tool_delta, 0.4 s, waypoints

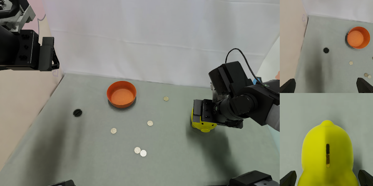R 239 471 237, 6 94 33, 99 -1 -15, 92. L -234 256 258, -2 90 44, 100 1 2, 92. Camera 561, 1 82 57, 100 -1 0

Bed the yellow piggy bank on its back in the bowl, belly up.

R499500501500500499466
